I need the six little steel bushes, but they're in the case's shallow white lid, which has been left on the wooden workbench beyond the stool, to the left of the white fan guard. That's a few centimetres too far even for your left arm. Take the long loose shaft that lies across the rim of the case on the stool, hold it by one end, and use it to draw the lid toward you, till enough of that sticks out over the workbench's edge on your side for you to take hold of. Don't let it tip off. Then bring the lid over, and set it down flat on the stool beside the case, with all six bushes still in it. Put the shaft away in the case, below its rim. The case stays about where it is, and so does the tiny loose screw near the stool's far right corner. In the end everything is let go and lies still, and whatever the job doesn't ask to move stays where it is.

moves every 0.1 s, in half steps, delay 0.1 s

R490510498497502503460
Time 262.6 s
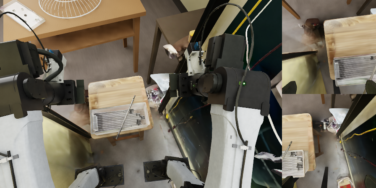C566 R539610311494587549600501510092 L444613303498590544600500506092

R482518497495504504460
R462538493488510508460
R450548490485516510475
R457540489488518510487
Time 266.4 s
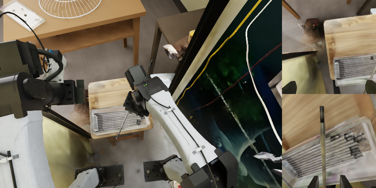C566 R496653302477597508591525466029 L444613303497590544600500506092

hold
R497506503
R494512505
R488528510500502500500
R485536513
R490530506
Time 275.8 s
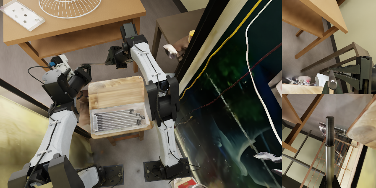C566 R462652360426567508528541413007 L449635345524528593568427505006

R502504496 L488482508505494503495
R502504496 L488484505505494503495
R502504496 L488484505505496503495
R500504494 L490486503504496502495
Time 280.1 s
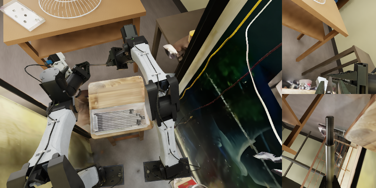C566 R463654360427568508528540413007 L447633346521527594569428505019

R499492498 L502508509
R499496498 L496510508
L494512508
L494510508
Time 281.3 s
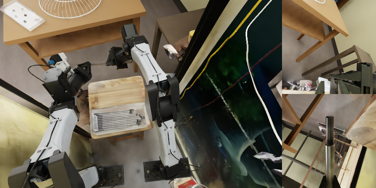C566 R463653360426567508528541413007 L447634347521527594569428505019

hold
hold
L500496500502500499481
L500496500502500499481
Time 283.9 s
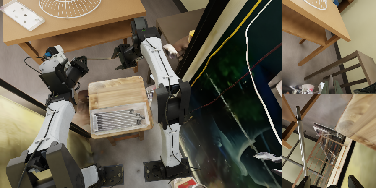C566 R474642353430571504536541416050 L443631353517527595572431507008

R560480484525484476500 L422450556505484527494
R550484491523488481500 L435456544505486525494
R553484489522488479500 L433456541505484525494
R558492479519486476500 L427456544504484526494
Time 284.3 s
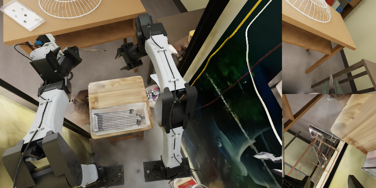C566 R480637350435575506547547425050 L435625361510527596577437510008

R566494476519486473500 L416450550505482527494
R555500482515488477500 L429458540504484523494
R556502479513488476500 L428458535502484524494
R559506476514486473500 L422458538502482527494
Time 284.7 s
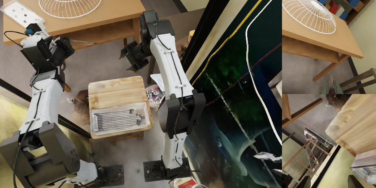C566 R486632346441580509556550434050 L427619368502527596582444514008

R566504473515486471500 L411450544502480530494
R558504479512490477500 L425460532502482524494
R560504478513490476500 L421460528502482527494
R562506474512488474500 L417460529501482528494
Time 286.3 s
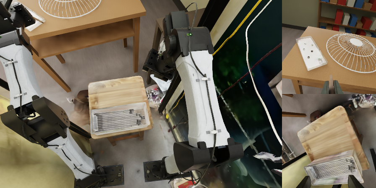C566 R513619327469591528589538476050 L384599384463523590590486541008

R571500466513482466500 L436482486494482524494
R575502465513480463500 L450486487493484519494
R568508471510484468500 L460488490495488515494
R566502470511484470500 L465494490496490511494
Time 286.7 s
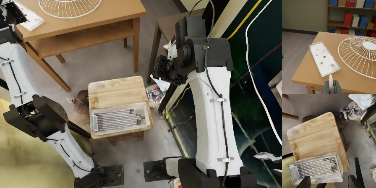C566 R521614321478590536595528490050 L377597384455521587588495547008

R565502471511484470500 L471498488496492508494
R563504473509484471500 L475500489496492508494
R547508484505488478500 L477498491497492505494
R541512489503490479500 L477500491497492505494
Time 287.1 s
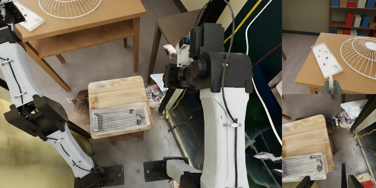C566 R529610316484588544599517500050 L376596383454520586588498548008

R539518493500492482500 L479498491498494504494
R540516492500494482500 L486500493
R536514493500496484500 L493498498
R532514494500498487500
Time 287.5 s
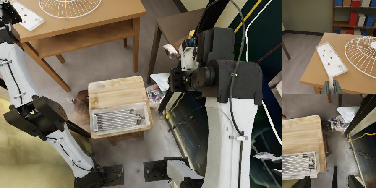C566 R533609313488587547599510507050 L373596382451520585586500550008

R529518497498500488500
R530518498498500488500 L504502502
R530518498498500488500
R530518498497500490500
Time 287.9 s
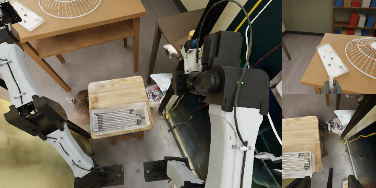C566 R535608312490586550599506511050 L372596382450520585586500551008

R526520499495500491500
R520522502495502494500
R517524504492504496500
R515524505492506496500
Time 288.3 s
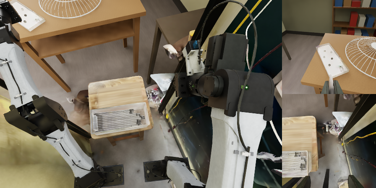C566 R537607311491585552599503513050 L372596382450520585586500551008

R515524505492506496500
R515524505492506496500
R514520507493506498500
R510516505494504500500
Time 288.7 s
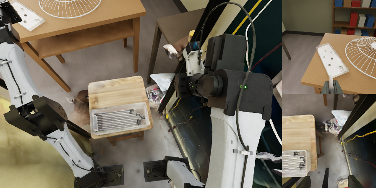C566 R538608311492586550599502512050 L372596382450520585586500551008

R505512506
R503508503
hold
hold
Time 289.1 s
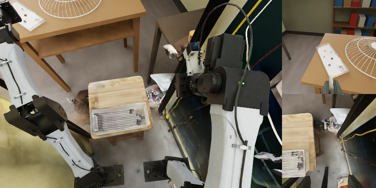C566 R539610311493587549599502511050 L372596382450520585586500551008

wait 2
L498506504
L498510507501500502494
L493520516505500503494
L488530526508500504494
L486536533511502507494
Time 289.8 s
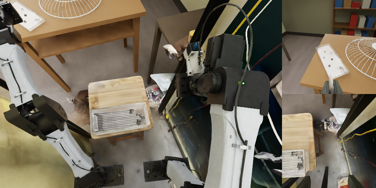C566 R539610311493587549599502511050 L372598384450518585586500551008

L485546541511502507494
L485570547507502505494
L483580551505502503494
L486578549507502505494
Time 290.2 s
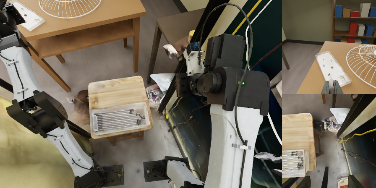C566 R539610311493587549599502511050 L369601389450507586586500550008

L488564544510502505494
L491544536511502507494
L495532531511502507494
L495512522511502507494
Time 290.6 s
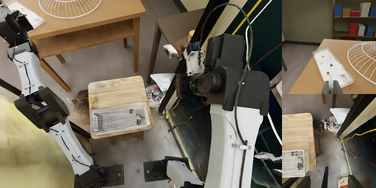C566 R539610311493587549599502511050 L366615396450504586587500550008

L499498517510500505494
L502486509508500504494
L504480505507500505494
L507478502504502502494
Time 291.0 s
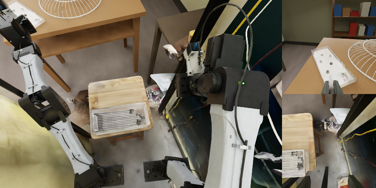C566 R539610311493587549599502511050 L365619398450503587587500550008

L507480502501502502494
L507480499500502500494
L507474496500500500494
L509472495499500498494
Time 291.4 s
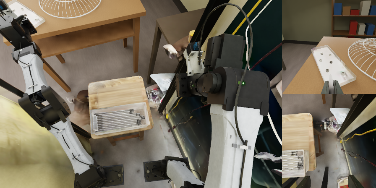C566 R539610311493587549599502511050 L365620398450505587587500550008

L510472494496500498494
L510472494496502498494
L512470492496502498494
L511470491496502498494
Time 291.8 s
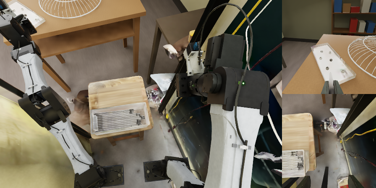C566 R539610311493587549599502511050 L365621397450509586587500550008

L512468490496500498494
L511466488496500498494
L511464488497500497494
L512460487499500498494
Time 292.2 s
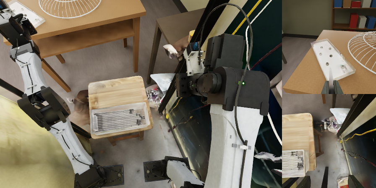C566 R539610311493587549599502511050 L366622396451514586587500550008

L513456484499500498494
L513452481497500500494
L512450480497500500494
L512450480499500498494
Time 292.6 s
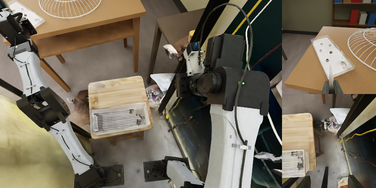C566 R539610311493587549599502511050 L367622395451518585587500550008

L510448478499500498494
L509448477499500498494
L511446475499500498494
L511446475500500500494
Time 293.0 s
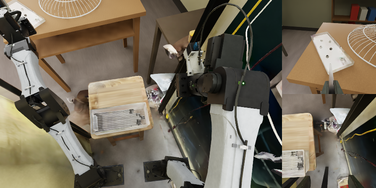C566 R539610311493587549599502511050 L368622393452524584587500550008

L511444475500500500494
L509444474500500500494
L508444472500498500494
L507444471500498500494
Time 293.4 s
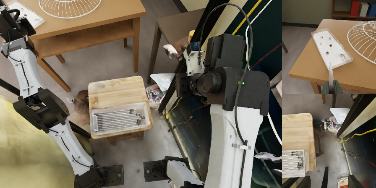C566 R539610311493587549599502511050 L369621391452528583587500550008

L505444469500498500494
L505444469500498500494
L504444468500498500494
L504444468500496500494
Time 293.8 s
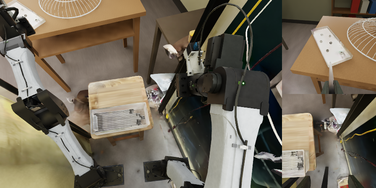C566 R539610311493587549599502511050 L370620389453532582587500550008

L503446466500496500494
L503448466500496500494
L501448465500494500494
L500448463499494498494
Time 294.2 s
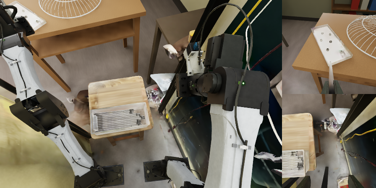C566 R539610311493587549599502510050 L372618386453536581587500550007

L500450463499492498494
L499448464500492500494
L500444466503492500494
L499442464503492500494
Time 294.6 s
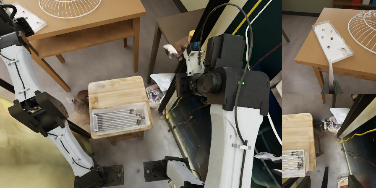C566 R539610311493587549599502510050 L373618383453541579586501551008

L499444462502492499494
L499444462502492499494
L499444462503490500494
L497442463503490500494
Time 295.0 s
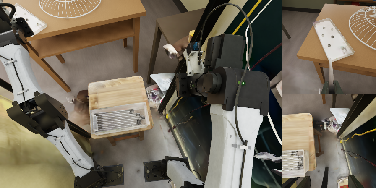C566 R539610311493587549599502510050 L374618381453544577586501552008

L498444460503490500494
L498444460503490500494
L497444463503490500494
L497448466503490500494
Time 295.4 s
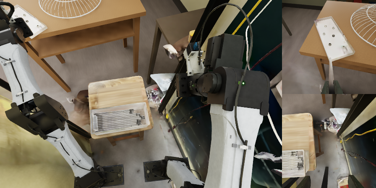C566 R539610311493587549599502510050 L375617378453547574585501553007

L496446467504490502494
L496446467504490502494
L496446467504490502494
L495446470505492503494
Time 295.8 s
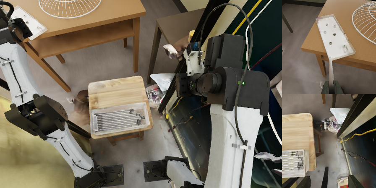C566 R539610311493587549599502510050 L375616376452550572584501555007

L495446475508492504494
L493448477508494504494
L493448477507494505494
L493448477507494505494
L493448477507494505494
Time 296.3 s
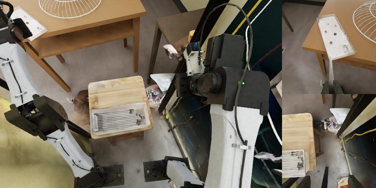C566 R539610311493587549599502510050 L375616375452551572583501555007

L493450480508494504494
L496458485508496504494
L496474493
L501494502
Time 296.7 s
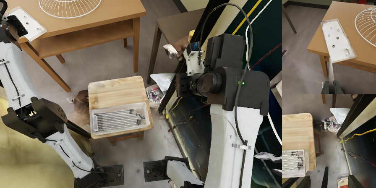C566 R539610311493587549599502510050 L374610372449548572582501558007

L502508506
L501510507
L501510507
L501510507
L502510506
L502510506
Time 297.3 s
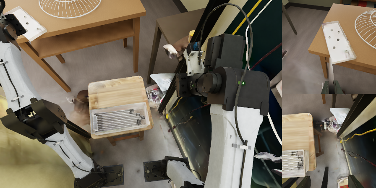C566 R539610311493587549599502510050 L374608371449547572581500558007

L502512506
L503514503
L501512504
L503512503
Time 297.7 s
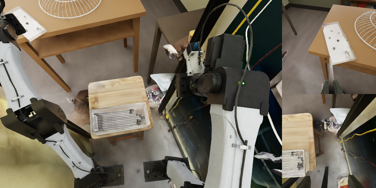C566 R539610311493587549599502510050 L374608372448546572581500558007

L501508502
L501508502
L500506503
hold
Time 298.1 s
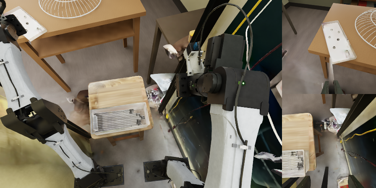C566 R539610311493587549599502510050 L374609372449547572581500558007

hold
L500502506
L498504507
L495506515503502503494
L491510523505504503494
L489516533508506506494
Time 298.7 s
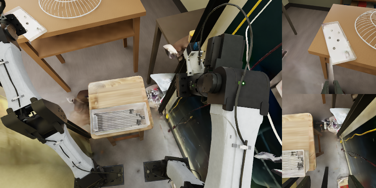C566 R539610311493587549599502510050 L374608372448546572581500558007

L490526537507508505494
L491536539504508505494
L491544542503510503494
L491546539501510504494
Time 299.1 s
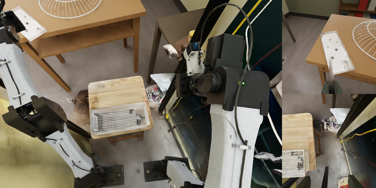C566 R539610311493587549599502510050 L372608377448538576582499557007

L493538538502510506494
L498524525501508504494
L501520517498508504494
L502520514497508503494
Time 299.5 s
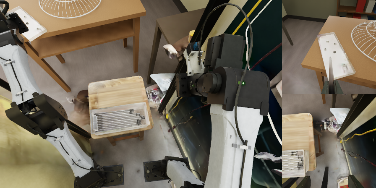C566 R539610311493587549599502510050 L370611381449535579584499555007

L502520512496506501494
L502524506494506500494
L504520502493504498494
L507516496490504498494
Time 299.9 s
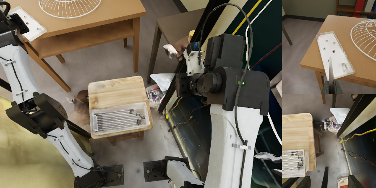C566 R539610311493587549599502510050 L370613382450535579584499554007

L509516495490504498494
L507504496494504500494
L507500496494504500494
L508500494494504500494
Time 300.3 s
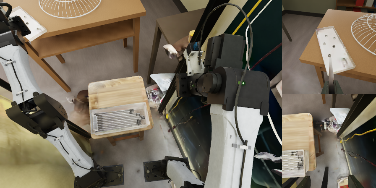C566 R539610311493587549599502510050 L371616381451541577584499554007

L507492496
L506488498
L506488498
L506484498
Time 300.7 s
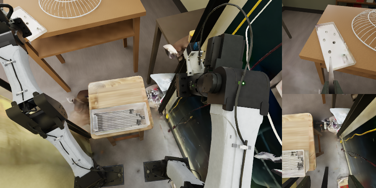C566 R539610311493587549599502510050 L371618380452543576584499554007

L506480498
L506480498
L506482498
L506482498
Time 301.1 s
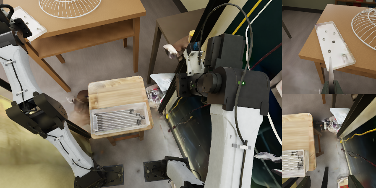C566 R539610311493587549599502510050 L372618380452543576585499553007

L505480496
L502476496
L502478496
L503484497
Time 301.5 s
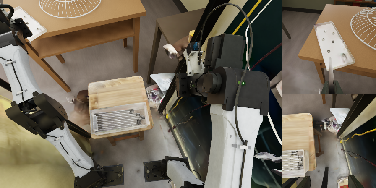C566 R539610311493587549599502510050 L372618380453543577585500552007

L502490499
hold
L498506501
L498506501
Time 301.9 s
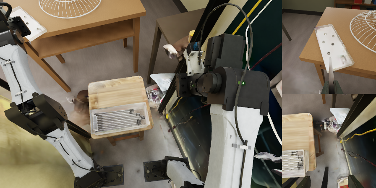C566 R539610311493587549599502510050 L372615380452542577585500552007

L498506501
L498506501
L498506501
L498506501
L498506501
L498506501
L498504501
L500506500497500500494
L500506500
L500506497496500498494
L502506493495500497494
L505504493495500497494
L505504493495500497494
L505502490495500497494
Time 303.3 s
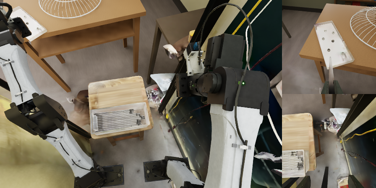C566 R539610311493587549599502510050 L373617379453545576585500552007

L505500490495500497494
L505498488
L507490486497498497494
L509492482495498497494
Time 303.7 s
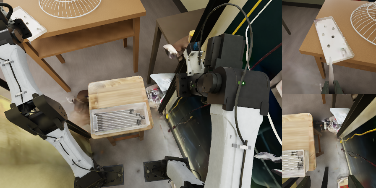C566 R539610312493587549599502510050 L374618377454548575585500552007

L509488477495496497494
L509486474495496497494
L508486472495494497494
L508486472493494495494
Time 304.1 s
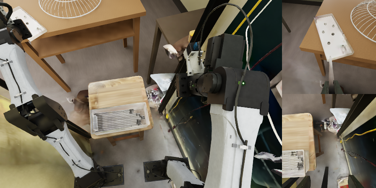C566 R539610312493587549599502510050 L375617375455551573585500552007

L507486471493492495494
L505484472495492497494
L504484471497490497494
L503482469496490495494
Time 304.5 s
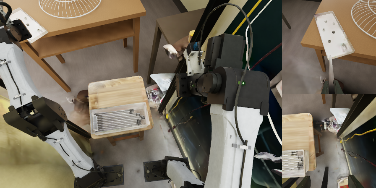C566 R539610312493587549599502510050 L376617373455554571585500553007

L504484468495490497494
L502486475496490498494
L502484477499490498494
L502484475497490497494
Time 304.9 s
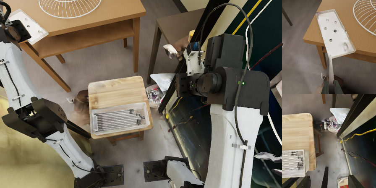C566 R539610312493587549599502510050 L377616370455557569584500555007

L502484475497492497494
L501484476499492498494
L499482483500494500494
L500486484500494500494
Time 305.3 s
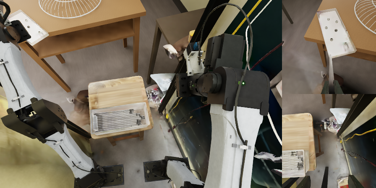C566 R539610312493587549599502510050 L378615368455558568583500556007

L500488487500494500494
L501488486500494500494
L500488487500494500494
L500490487
L499494493
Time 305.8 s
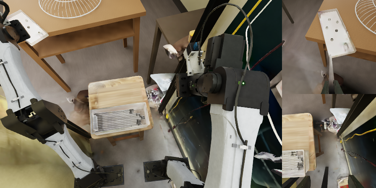C566 R539610312493587549599502510050 L378614367454558567582500557007

L499500496
L499504498
L500506500
L500504500
